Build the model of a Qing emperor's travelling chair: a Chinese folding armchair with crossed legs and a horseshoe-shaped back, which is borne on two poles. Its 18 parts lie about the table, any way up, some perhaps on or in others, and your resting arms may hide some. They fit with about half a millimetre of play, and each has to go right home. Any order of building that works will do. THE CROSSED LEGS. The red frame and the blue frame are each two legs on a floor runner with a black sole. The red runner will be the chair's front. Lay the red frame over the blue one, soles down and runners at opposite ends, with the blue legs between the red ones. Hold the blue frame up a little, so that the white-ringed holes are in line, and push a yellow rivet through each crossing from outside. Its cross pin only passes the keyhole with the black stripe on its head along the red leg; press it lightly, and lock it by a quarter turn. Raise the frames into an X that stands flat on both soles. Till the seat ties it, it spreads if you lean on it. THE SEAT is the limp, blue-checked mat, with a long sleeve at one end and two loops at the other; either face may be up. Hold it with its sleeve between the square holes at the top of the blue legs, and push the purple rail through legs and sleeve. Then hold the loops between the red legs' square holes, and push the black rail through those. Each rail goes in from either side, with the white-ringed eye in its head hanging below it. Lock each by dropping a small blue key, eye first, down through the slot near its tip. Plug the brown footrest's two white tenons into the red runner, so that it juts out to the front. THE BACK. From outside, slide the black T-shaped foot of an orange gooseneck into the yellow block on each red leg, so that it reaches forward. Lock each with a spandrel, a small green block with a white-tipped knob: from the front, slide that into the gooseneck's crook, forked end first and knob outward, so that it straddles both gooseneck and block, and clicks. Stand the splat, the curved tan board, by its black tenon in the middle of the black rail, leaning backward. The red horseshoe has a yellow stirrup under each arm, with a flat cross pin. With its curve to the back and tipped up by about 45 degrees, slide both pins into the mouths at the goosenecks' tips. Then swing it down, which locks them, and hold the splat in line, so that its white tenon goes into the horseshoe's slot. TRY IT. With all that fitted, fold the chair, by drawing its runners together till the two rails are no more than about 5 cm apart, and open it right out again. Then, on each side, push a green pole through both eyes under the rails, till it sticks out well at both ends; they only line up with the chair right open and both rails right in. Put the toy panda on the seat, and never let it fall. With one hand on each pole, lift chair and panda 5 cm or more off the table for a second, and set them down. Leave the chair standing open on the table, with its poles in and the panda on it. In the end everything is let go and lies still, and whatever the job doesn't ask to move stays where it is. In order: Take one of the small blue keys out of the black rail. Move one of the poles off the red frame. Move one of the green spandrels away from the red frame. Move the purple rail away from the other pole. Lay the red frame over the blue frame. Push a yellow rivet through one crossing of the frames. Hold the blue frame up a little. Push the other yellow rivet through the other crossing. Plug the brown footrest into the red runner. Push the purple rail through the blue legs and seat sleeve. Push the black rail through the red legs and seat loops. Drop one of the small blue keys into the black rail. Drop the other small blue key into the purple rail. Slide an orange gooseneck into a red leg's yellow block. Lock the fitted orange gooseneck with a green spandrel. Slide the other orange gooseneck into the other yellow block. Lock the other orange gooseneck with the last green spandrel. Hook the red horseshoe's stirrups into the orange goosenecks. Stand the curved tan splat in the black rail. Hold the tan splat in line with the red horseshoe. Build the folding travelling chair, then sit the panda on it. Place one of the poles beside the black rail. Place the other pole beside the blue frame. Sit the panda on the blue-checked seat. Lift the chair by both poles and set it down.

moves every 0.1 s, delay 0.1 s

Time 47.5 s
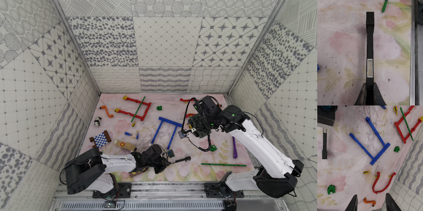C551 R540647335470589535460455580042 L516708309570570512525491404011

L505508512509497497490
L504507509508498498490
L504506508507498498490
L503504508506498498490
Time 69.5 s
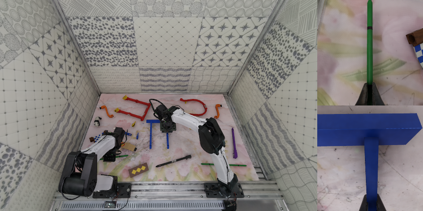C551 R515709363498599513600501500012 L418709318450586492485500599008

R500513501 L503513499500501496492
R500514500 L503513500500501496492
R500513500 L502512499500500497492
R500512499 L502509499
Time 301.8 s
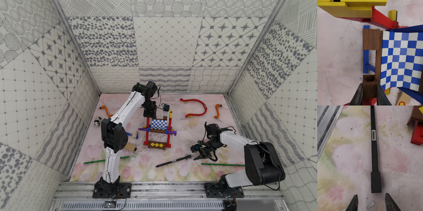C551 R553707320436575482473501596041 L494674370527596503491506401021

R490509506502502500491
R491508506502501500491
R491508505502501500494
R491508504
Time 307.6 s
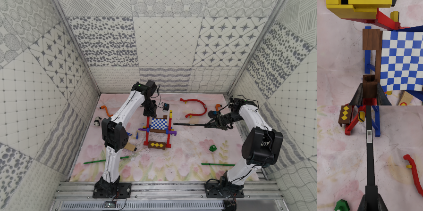C551 R577678357432573508507495600016 L494673372528596503491506401021

R506498506496503504490
R501500505496502503490
R497501504497502503490
R494501505497502503490
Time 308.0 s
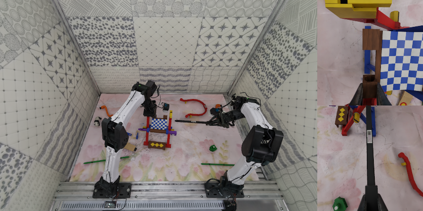C551 R579676360432572510510496599016 L494673372528596503491506401021

R493501506497503503490
R493500507497502503490
R494501506498501503490
R496502505498501503490
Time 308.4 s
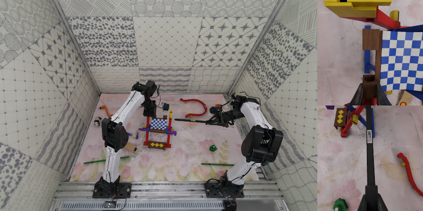C551 R579675361432572511512496599016 L494674372527596503491506401021

R497505503498501503490
R497505503497501503490
R497505503498501502490
R497505503498501502490
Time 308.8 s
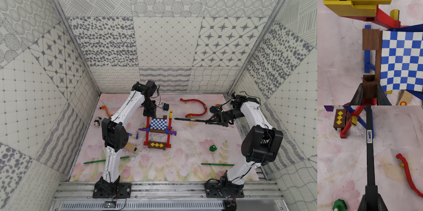C551 R578675361431572511512496599016 L494674372527596503491506401021

R497505503
R498503502
R499502500
hold
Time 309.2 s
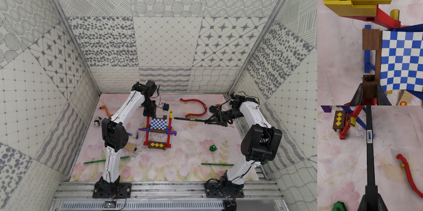C551 R578676362430571511513498599016 L494674372527596503491506401021

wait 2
R497502500499499500490
R495503501
R492504502499498501490
R495503502
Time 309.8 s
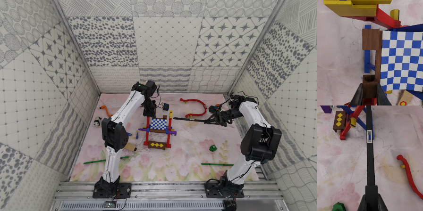C551 R577676362430571510512498599016 L494674372527596503491506401021

R498502502
R500501501
hold
hold
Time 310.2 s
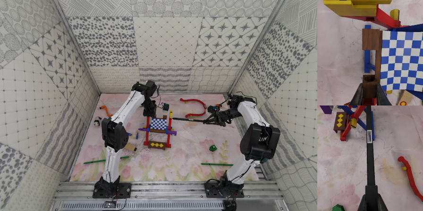C551 R576677362429570509512499599016 L494674372527596503491506401021

R499500501
R497500501
R496500502
R495500502
R494500502
R493500502
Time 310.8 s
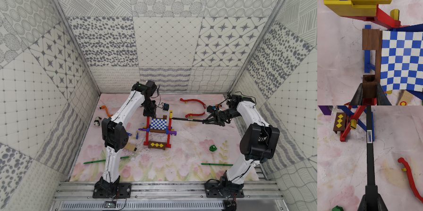C551 R575677363429570509511499599016 L494674372527596503491506401021

R492500501
R491500501
R494500500
R497499500
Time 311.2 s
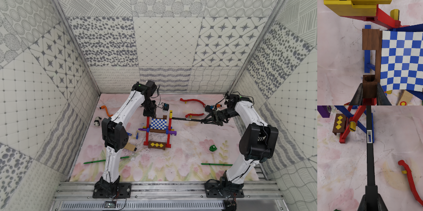C551 R572677364429570508511499599016 L494674372527596503491506401021

hold
hold
hold
hold
hold
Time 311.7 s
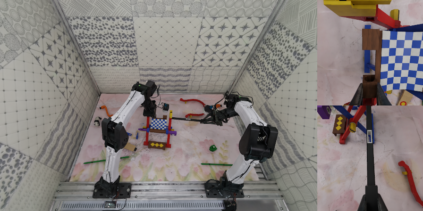C551 R571677364429570508511500599016 L494674372527596503491506401021

hold
hold
R500498499
R500498499
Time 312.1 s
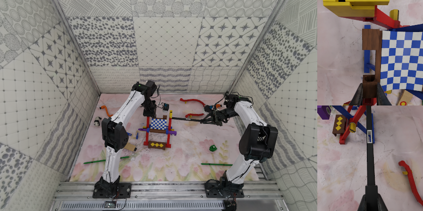C551 R571677364429570508512500599016 L494674372527596503491506401021

R500498499
hold
hold
hold
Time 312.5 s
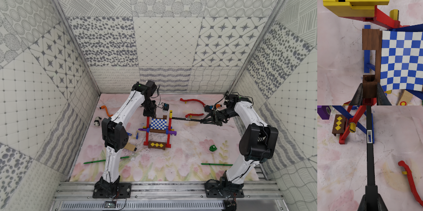C551 R571677364429570509512499599016 L494674372527596503491506401021

R498499500 L500502501
R494500500 L501504502500500501490
R494500501 L501504502
R492500501 L500504502
R492501501 L500503501
R493501501
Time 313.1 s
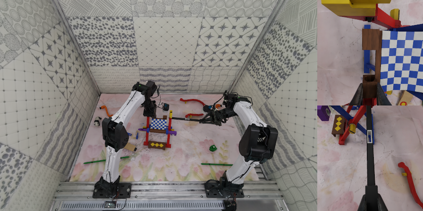C551 R570677364430570509511499599016 L494674372527596503491506401021

R496501501
R498501500
hold
hold
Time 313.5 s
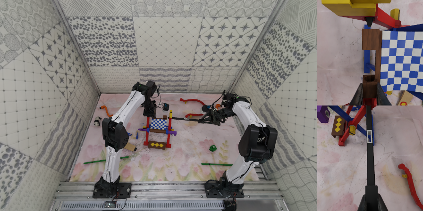C551 R568677364430570509511499599016 L494674372527596503491506401021

hold
hold
hold
hold
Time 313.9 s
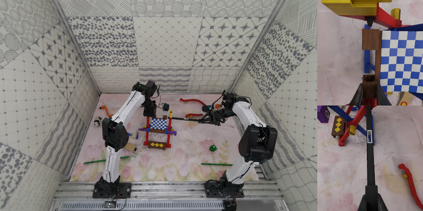C551 R568677364430570509512499599016 L494675372526596503491506401021

hold
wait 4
R497500501
R495500501
R493500501
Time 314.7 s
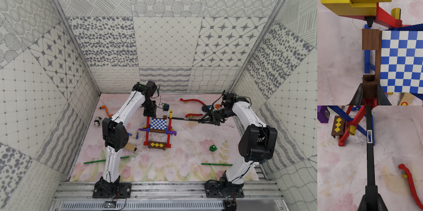C551 R568677364430570509512499599016 L494675372526596503490506401021

R492501501
R492501501
R492500501
R493499501499500500490
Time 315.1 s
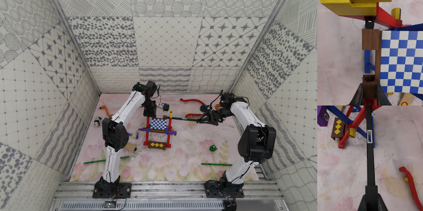C551 R565677364429570509511499599016 L494675372526596503490506401021

R493499501
R496499500
R498499500
hold
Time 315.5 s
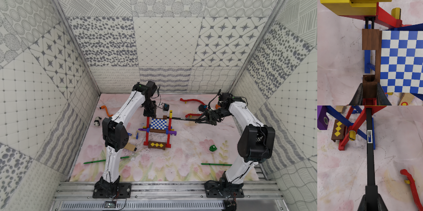C551 R564677365429570508512500599016 L494675372526596504490506401021

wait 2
R497499501
R494499501
R491499502
R491500502
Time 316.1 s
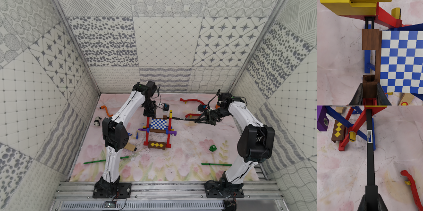C551 R562677365429570508511501599016 L494675372526596504490506401021

R494500501
R494500501
R494500501
R495500501
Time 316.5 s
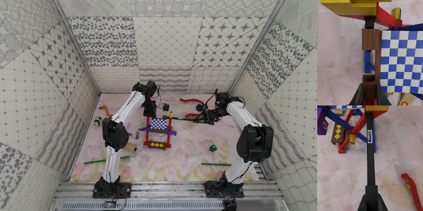C551 R560677365429570507511501599016 L494675372526596504490506401021

R495500501
R494500501
R495500501
R497500501
